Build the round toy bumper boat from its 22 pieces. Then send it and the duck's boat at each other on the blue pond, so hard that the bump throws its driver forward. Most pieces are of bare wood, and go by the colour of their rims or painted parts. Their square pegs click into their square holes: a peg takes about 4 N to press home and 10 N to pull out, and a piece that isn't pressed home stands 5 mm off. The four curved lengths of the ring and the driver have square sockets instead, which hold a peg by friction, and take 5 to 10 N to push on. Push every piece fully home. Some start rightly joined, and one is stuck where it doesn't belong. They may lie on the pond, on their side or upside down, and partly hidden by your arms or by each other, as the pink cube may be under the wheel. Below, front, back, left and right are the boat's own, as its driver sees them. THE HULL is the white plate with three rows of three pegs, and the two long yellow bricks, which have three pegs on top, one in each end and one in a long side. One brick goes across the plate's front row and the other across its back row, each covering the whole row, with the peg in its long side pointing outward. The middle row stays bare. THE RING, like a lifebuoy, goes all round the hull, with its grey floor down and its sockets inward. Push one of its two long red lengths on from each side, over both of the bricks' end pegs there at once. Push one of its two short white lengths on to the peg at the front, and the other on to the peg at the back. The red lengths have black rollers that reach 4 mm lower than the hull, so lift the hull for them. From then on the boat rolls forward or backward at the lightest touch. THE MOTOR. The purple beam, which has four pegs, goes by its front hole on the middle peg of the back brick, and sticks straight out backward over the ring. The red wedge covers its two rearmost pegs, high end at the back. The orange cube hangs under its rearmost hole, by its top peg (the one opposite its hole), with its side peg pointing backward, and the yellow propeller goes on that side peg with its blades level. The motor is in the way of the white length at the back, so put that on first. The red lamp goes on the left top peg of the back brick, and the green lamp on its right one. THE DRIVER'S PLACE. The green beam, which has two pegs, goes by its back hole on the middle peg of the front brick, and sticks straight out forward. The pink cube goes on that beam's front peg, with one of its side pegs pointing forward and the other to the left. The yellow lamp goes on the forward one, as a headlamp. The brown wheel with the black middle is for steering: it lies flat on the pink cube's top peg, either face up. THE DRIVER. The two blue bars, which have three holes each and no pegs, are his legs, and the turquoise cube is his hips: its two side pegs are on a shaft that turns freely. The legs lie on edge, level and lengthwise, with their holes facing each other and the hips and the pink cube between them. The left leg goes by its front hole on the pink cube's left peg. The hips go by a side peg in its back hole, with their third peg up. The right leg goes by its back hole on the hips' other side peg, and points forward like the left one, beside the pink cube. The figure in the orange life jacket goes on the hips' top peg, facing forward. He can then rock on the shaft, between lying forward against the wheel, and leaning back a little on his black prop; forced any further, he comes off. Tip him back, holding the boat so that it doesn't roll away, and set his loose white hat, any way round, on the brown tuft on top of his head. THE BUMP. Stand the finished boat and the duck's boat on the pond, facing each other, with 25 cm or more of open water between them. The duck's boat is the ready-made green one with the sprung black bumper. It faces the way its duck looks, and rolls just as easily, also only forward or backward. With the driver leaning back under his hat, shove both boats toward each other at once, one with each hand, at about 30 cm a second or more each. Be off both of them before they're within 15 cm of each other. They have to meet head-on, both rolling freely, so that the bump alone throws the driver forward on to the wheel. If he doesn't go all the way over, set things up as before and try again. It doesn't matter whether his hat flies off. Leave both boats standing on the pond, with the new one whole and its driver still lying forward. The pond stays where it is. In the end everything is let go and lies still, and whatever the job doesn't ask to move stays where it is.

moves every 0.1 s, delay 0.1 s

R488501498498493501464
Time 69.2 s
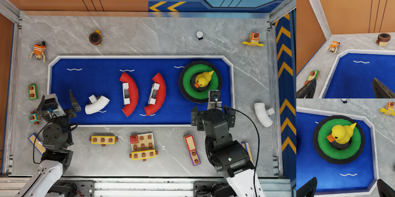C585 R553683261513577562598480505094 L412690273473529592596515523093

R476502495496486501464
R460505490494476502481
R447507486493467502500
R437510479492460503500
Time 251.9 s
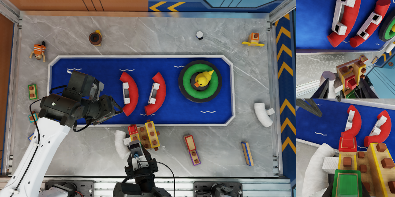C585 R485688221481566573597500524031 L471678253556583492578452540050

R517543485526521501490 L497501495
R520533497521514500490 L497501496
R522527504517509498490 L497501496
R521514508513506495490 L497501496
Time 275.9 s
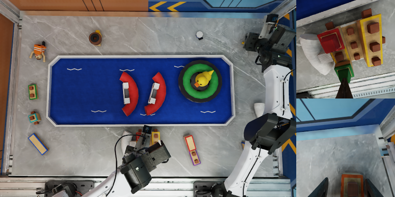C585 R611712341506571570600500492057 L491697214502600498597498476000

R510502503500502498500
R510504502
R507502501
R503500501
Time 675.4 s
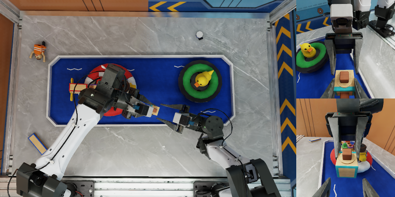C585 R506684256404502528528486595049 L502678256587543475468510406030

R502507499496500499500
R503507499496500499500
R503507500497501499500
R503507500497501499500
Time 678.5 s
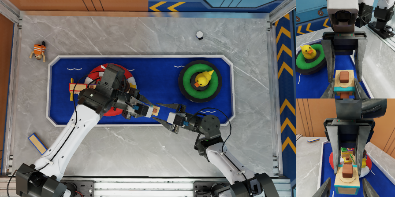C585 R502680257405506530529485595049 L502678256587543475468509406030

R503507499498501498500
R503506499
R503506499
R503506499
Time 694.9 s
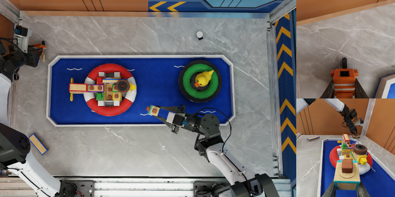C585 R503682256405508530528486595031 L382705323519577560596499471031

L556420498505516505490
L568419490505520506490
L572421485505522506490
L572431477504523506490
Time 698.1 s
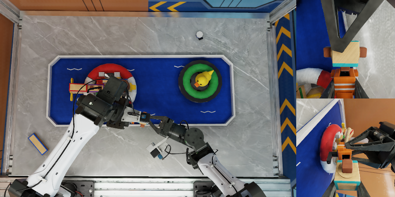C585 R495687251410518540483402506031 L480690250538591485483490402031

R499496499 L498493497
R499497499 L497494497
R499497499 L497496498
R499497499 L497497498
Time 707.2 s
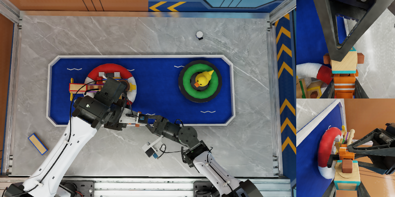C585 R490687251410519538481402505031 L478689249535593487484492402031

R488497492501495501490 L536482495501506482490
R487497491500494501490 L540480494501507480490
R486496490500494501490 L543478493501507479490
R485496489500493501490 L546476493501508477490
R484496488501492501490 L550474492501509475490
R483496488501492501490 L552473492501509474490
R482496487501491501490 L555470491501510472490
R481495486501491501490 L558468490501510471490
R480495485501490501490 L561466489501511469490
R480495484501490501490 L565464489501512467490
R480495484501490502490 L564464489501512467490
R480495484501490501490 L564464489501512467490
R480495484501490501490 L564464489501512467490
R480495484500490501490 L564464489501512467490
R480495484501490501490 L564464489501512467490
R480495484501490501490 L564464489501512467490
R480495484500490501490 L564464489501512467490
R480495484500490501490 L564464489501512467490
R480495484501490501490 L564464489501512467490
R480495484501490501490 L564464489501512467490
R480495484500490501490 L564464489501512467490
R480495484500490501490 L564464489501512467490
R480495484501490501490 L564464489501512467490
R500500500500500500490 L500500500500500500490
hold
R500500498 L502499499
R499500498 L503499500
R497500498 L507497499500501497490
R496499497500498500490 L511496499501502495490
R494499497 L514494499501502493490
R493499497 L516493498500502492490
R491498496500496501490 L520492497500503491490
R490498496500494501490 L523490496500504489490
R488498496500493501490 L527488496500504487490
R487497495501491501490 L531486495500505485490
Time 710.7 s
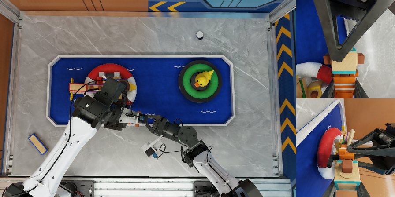C585 R489687252409519538482402505031 L477689250534593487485492402031

R488497494501491501490 L533485494500505484490
R488496494500490500490 L536483494500506483490
R487495494500488498490 L540481493500507481490
R487495494501488498490 L541481493501507481490
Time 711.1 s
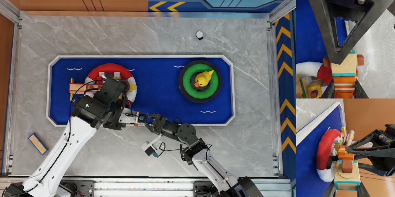C585 R488687252408519534482402506031 L477689250534593487485492402031

R488495493501490498490 L540481493501507481490
R491494493502492498490 L540481493500507481490
R490493490503497498490 L540481493501507481490
R489492487503502498490 L540481493501507481490
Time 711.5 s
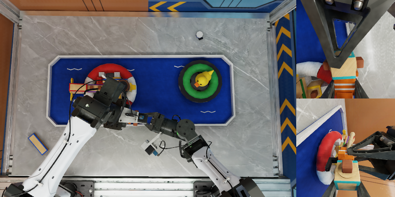C585 R487687252407522531479402506031 L477689250534593487485492401031

R489493485504507500490 L540481493501508481490
R489494483504510502490 L540481493501508481490
R490496484504506506490 L541481494501508481490
R492498487503502508490 L542481496501506480490
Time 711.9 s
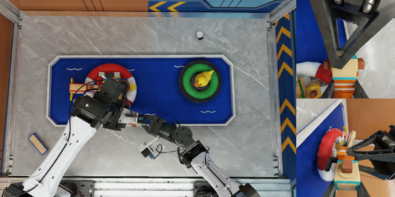C585 R487687251411522540479403507031 L477689249534593486483491402031

R493499491503496508490 L542481497501504480490
R493499493503492508490 L542481498501504480490
R493498494502488504490 L542481497501504480490
R493497495500485501490 L542481496500504480490
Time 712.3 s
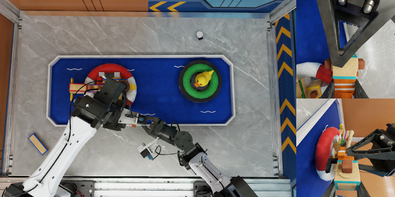C585 R487688251411515542486401505031 L477689249534593487482492402031

R492496493500487498490 L541481495500504481490
R490494491500491496490 L539481494500505481490
R489495489501493497490 L538481493499506481490
R490495489501494497490 L538481493500506481490
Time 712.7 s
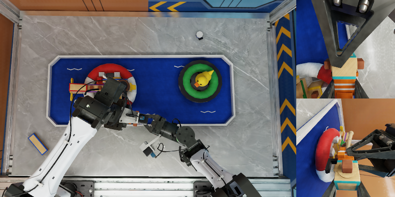C585 R488687252409517538484401506031 L478689250534593487484492402031

R489495489502494499490 L538482493500506481490
R489495490502494499490 L538481494500506481490
R489495490502494499490 L538482494500506481490
R489496490502494499490 L538482494500506481490
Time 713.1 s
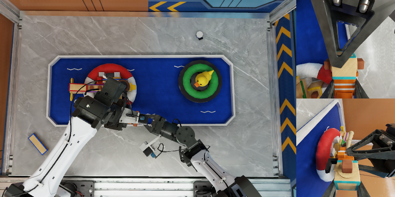C585 R488687252409518538484402506031 L478689250535593487484492402031

R489496490502494499490 L538482493500506481490
R489496490502494499490 L538481494500506481490
R491496492502495499490 L530485495500505485490
R493497493501496499490 L524488496500504488490
R494497494501496499490 L523489496500504489490
R495498495501497499490 L519491497500503491490
R496499496 L515493497500502493490
R497499497501498499490 L513494497500502494490
R497499497 L510496498500502495490
R498500497500499500490 L509496498500502496490
R498500498 L506498498500501497490
R499500499 L504499499500500498490
R500501500500500500490 L502500499500500499490
L502500499
L502500499
L502500499
L502500499
L502500499
L502500499
L502499499
L502499499
L502499499
L502499499
L502498499
L502498499
L502498499
L502498499
L502498499
L502498499
L502498499
L502498499
R501496500501500500490 L496501501500500502490
R502494501502501501490 L489503502501499505490
R502492502503501501490 L486504503501498507490
R503490503504501502490 L482506505501497508490
R503491502503501502490 L482506505501498508523
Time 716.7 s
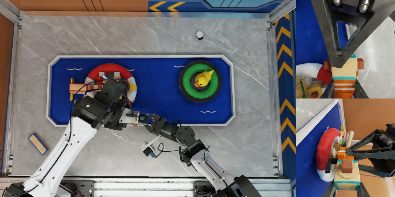C585 R488688252409518538484402506031 L478689250535593487484493402031

R502491502503501502490 L483506505501498508523
R503491502503501502490 L483507505501498508521
R503491502503501502490 L483507505501498508500
R503491502503501502490 L483507505501498508500
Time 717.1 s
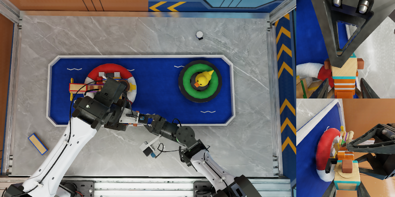C585 R488687252409517538484402506031 L478689250535593488484493402053

R502491502503501502490 L483507505501498508500
R503491502503501502490 L483507505501498508500
R502492502503501501490 L480497506501497507500
R502492502503501501490 L479486506500497506500
R502492502503501501490 L485482507495489504500
R502492502503501501490 L493482509490481502500
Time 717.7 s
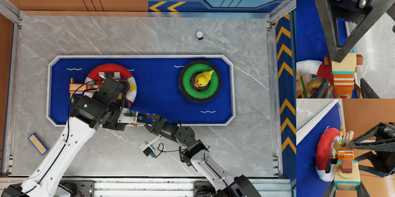C585 R488687252409517538484401506031 L476686250534593488486492401053

R507502499 L503488507481470501496
R511512495502500501490 L511494505473461499500
R515517494501502500490 L516499505466455499500
R516517495500504499490 L517501505462452499500
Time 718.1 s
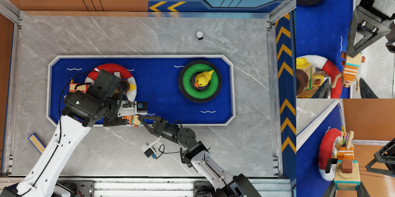C585 R490691250410518539483402507031 L480677253542590486515478404050

R516499497496510500490 L518499506460451500500
R515484500491514501490 L518498507459451500500
R515476507482523504490 L518497507457453501500
R515478512474529507490 L517498507455454502500
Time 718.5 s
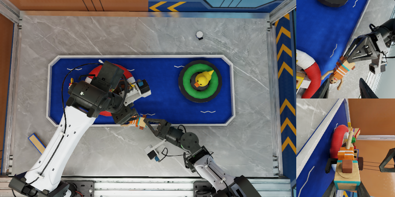C585 R494691248414521546483402514031 L487673254553582479547451427050

R518498514465535509490 L516498507453455503500
R521513516459539510490 L515499507451456504500
R524513517461543514490 L515499507451458504500
R526506516465547518490 L514499508451460505500
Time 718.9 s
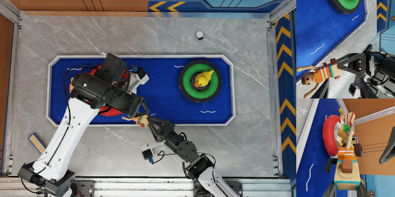C585 R498689250430533564503412548031 L495667256565570472568429482050

R529494513473549522490 L515502504455467506500
R531485511480550524490 L517505501459473506500
R533474508489546524490 L516511498470482504500
R534467507496542523490 L515514497480489503500
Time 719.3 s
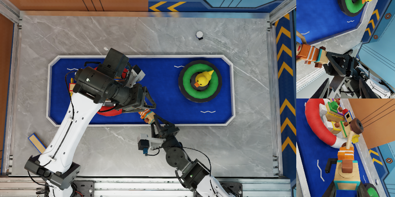C585 R503688250452539578536427559030 L500663257573561468568431523050

R531466505501533519490 L510518500488494503500
R527468504503526515490 L503517505494496504500
R519478504503517509490 L498515507496497504500
R512486505502511505490 L497515507497498504500
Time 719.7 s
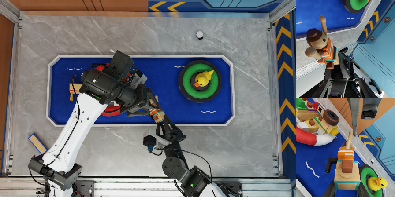C585 R510682250471534589562436545030 L503664255574558466567434535050

R507489505502507503490 L497515506497499504500
R503489504502504502490 L498515506498499503500
R502489504502503502490 L498515506498499504500
R501489504502502502490 L498516505498499504500
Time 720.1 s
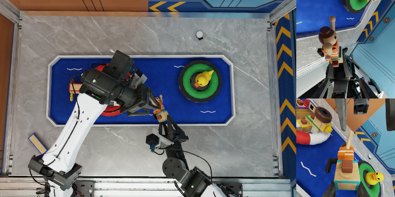C585 R512682251475534591565436542030 L504664255574558466567434535050

R501489504502502502490 L497516506497499504500
R501489504502502502490 L497516506497499504500
R500488504502502502490 L497516506497499504500
R500489504502502502490 L498516505498499504500
R500489503502502502490 L497516506497499504500
R501490503502502502490 L497515505498499503500
R501490503502502502490 L498515505498499503500
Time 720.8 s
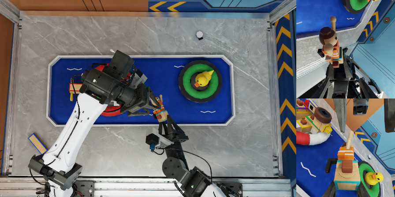C585 R512681251475534591565436541031 L504664255574558466567435535050

R501490503502502502490 L497514505498499503500
R501490503502502502490 L497514505498499503500
R501490503502502502490 L497514505498499503500
R500491503502502502490 L497514505498499503500
R500493502 L497514505498499503500
R501496501 L497514504498499503500
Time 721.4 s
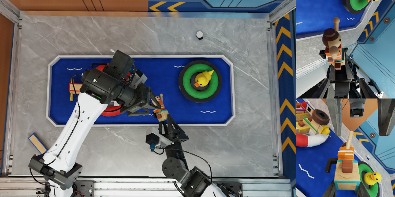C585 R512679252476532592566437540031 L504664256574558466567435535050

R501498500 L498512504498499503500
L498508502
L499505502
L498503501
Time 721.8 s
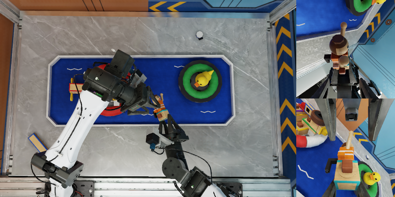C585 R512679252477532592567437539031 L503667256574558465568436537050

L498503501
L498503502
L498503502
L498503501
L498503501
L501505500
L502507499
L504508498501499503500
